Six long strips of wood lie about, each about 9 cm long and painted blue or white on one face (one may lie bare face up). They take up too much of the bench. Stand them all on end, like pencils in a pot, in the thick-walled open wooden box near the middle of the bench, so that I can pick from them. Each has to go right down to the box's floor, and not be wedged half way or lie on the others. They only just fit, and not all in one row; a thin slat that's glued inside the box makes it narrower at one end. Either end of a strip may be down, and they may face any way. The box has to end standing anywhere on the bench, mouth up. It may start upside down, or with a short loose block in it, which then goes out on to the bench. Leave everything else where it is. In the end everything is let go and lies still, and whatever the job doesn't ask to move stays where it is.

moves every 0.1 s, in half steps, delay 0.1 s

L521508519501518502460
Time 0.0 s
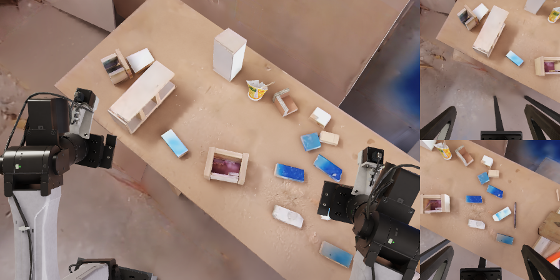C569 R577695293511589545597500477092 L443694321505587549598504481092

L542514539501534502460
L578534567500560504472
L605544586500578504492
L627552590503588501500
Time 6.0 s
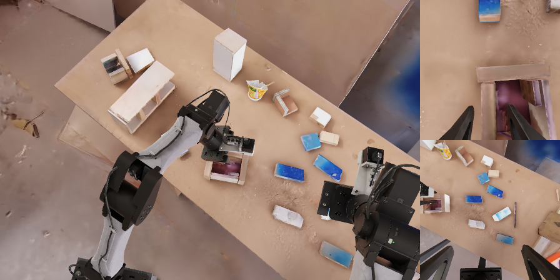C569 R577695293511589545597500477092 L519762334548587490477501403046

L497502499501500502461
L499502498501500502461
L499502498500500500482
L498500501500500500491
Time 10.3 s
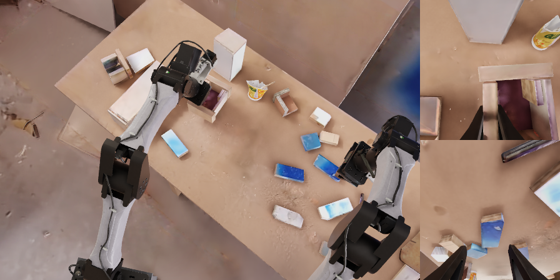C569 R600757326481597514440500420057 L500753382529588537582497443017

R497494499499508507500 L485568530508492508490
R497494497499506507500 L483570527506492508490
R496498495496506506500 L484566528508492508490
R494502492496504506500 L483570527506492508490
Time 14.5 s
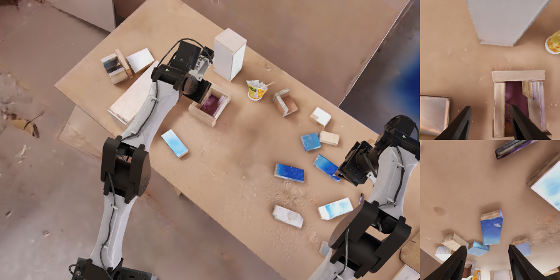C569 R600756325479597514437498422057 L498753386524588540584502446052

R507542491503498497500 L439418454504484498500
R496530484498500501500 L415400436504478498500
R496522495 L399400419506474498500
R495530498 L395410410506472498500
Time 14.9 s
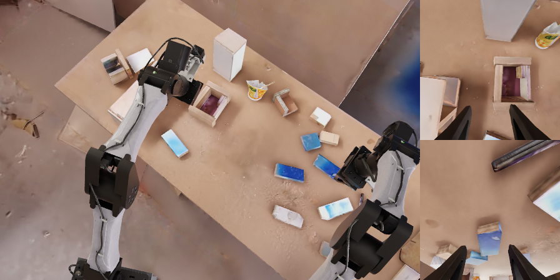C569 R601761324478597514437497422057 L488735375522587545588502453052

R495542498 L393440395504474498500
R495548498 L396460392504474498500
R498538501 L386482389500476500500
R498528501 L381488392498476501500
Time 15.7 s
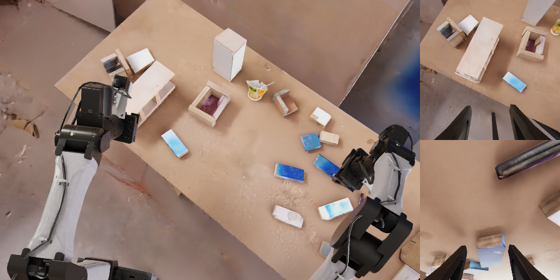C569 R601767324479597515437498422057 L448716340508582557598503482052

R494512496 L419538395493488499500
R498506501 L442540414493490499500
L475538452492498497500
L494540474490504498500
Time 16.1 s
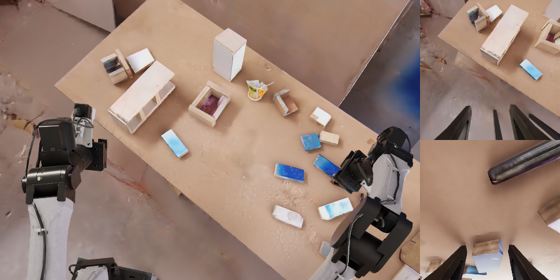C569 R600768323478597514437497422057 L435717326501580560600504494052

L507536491490508496500
L508534494490508496500
L507532495490508498500
L507532495490508498500
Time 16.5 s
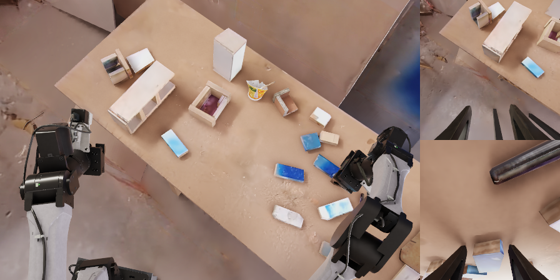C569 R600768323479597514437498422057 L435718325501581559600503493052

L505528496490506498500
L504518500493504499500
L503514501495504498500
L500510500
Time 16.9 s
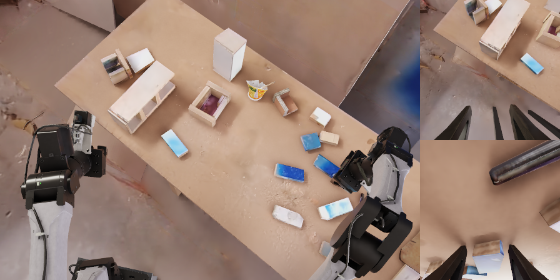C569 R600768323478597514437497422057 L436721324504582557600502490052

L500506500
hold
hold
hold
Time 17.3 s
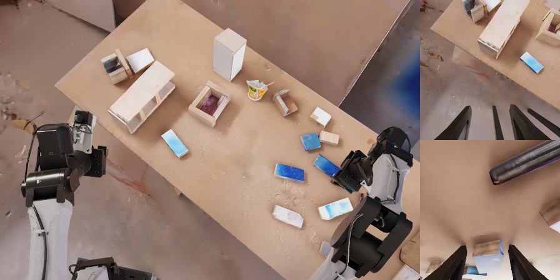C569 R600768323478597514437497422057 L436721324504583556599502490052

hold
R500500500500500500468
R500500500500500500468
R500500500500500500483
R500498500500500500489
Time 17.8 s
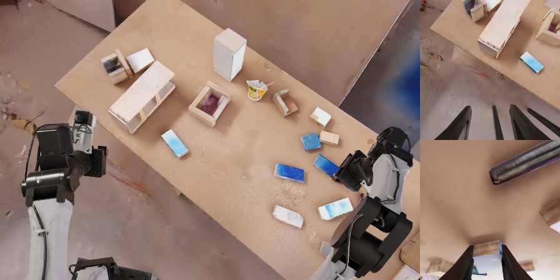C569 R600768323478597514437497422036 L436721324504583556599501490052

R494472492496500502489
R489444485493500503489
R487412499494484490490
R488386518494468476490
R472374557501442450490
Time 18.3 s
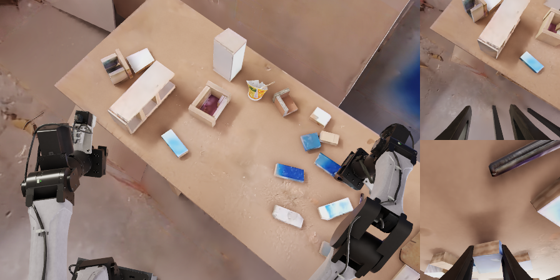C569 R600761325480597513440498420036 L436721324504583556599501490052

R459374582504422431490
R437388598505416420490
R432396602508418414490
R430414607510424411490
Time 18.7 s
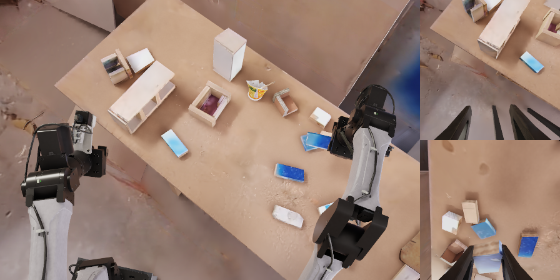C569 R588742344507598520482520404036 L436721324504583556599501490052

R431428616515426407490
R421442616519434410490
R409440618526440413490
R396428609531448418490
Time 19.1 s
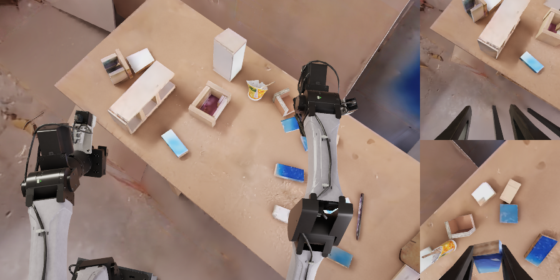C569 R570736359531589532531522408036 L436721324504583556599501490052

R388416599536454420490
R380414576536462426490
R373416560538470430490
R367432540539476434490
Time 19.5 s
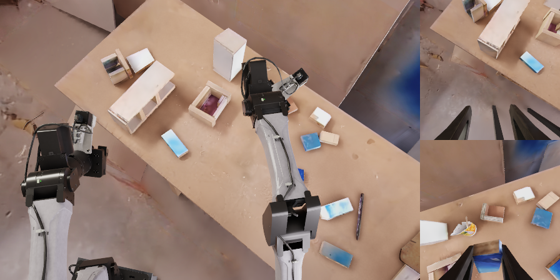C569 R546727371545571554563518424036 L436721324504583556599501490052

R361440530541480437490
R356458519543482443490
R355460515547486448490
R361478495546492455490
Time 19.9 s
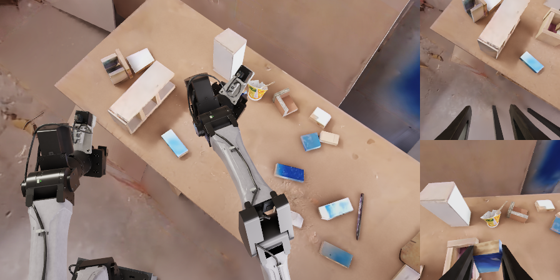C569 R519726372549550571580506440036 L436721324504583556599501490052

R369490477546496459490
R398504463535498470490
R423508461526500478490
R465490478522506491490
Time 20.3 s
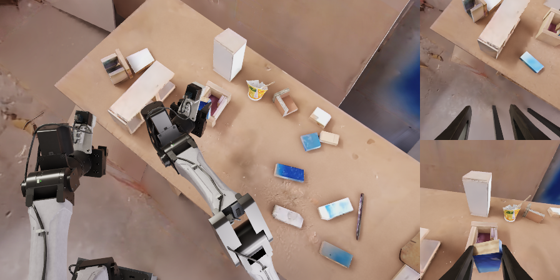C569 R496733366548534581587495451036 L436721324504583556599501490052

R494474492520510496490
R508470499520512500490
R510472498515510500490
R508476499513510501490
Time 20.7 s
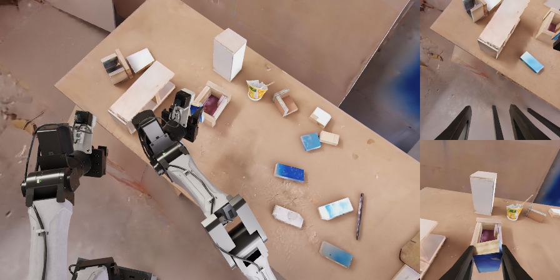C569 R496732366549530582586496450036 L436721324504583556599501490052

R507478497513510501490
R506480498512508502490
R504484498510506502490
R501490497505502502490
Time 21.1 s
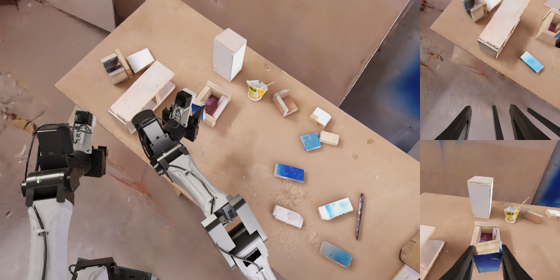C569 R497730366552527581585498447036 L436721324504583556599501490052

R499494498
R497496499
R497494499
R497494499
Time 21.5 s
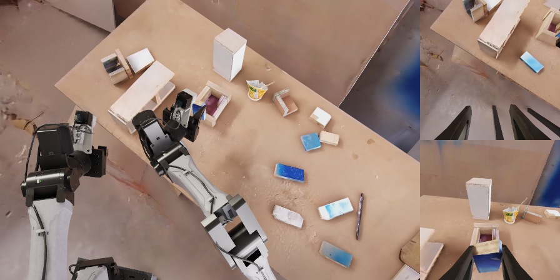C569 R497730366552526581584498446036 L436721324504583556599501490052

R497494499
R497494499
R497494499
R497494499
R497494499
R497494499
R510494524
R523494549502500499490
R535494574503502501490
R546498595503504503490
R544530584502504504490
R532556560501502502490
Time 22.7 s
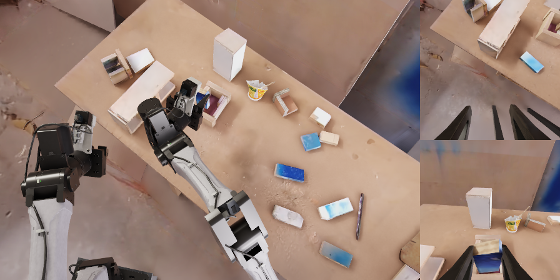C569 R503726375555523580582503443036 L436721324505583556599501490052

R511558537
R496544526
R495530519
R496524517
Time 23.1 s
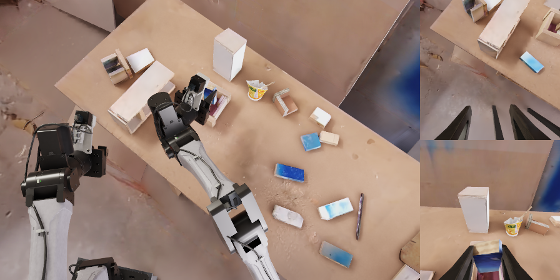C569 R505730378556523580582503442036 L436721324505583556599501490052

R496526517
R496526517
R497524514
R500516511
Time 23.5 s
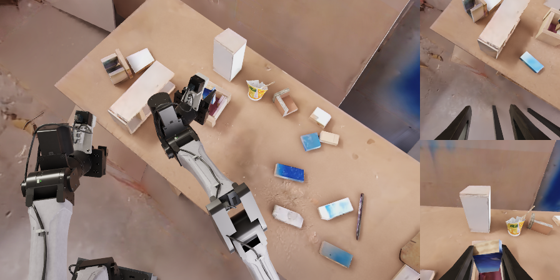C569 R504733379554524580583502444036 L436721324505583556599501490052

R500502506
R502492504
R503492503
R505496502
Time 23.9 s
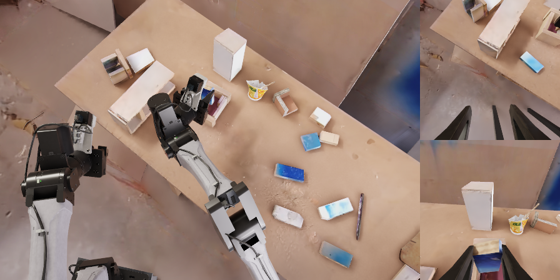C569 R503733380553524581583502444036 L436721324505583556599501490052

R504498500
R504498500
hold
hold
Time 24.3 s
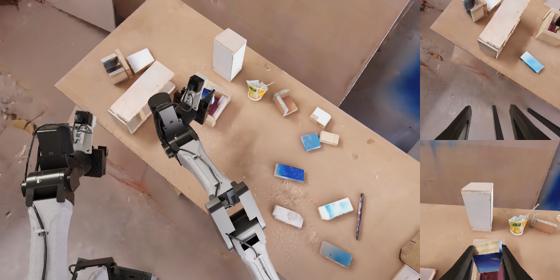C569 R504733380554524581583502444036 L436721324505583556599501490052

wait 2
R500512500497500499490
R500524500495500498490
R500536500494500496490
R500548500491500495490
R500542500491500495490
R500530500494500496490
R502530499500500500490
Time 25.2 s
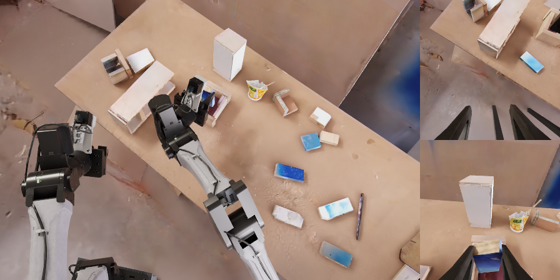C569 R504739380554526580583499444036 L436721324505583556599501490052

R501538497503500501490
R501538497
R502542495
R496538500
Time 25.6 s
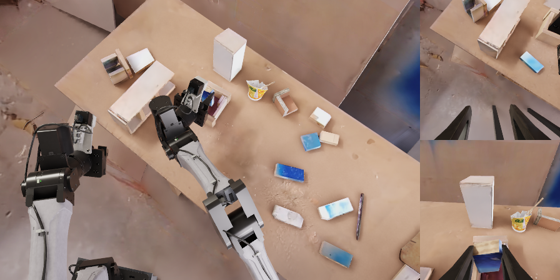C569 R503739381554524581583503444036 L436721324505583556599501490052

R487530505495500498490
R487526505
R491518499
R504514505494500496490
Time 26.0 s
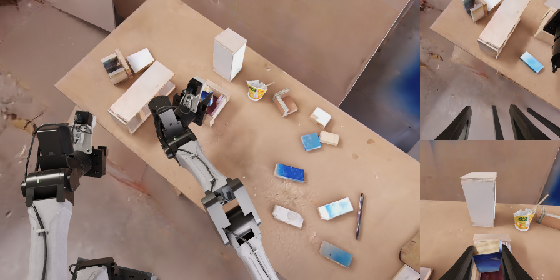C569 R502741382554524581583503444036 L436721324505583556599501490052

R513514516494500496490
R520514526495500498490
R527518532492500497490
R528522531492500497490
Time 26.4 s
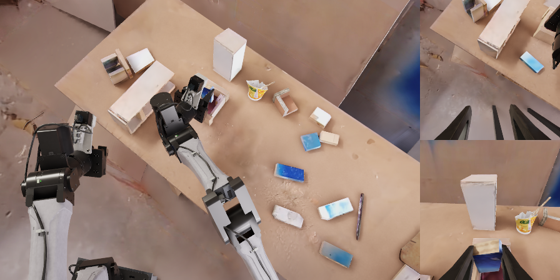C569 R505740386554523581582505443036 L436721324505583556599501490052

R526524530490498496490
R513532516489496494490
R502538504489496494490
R494542496489496494490
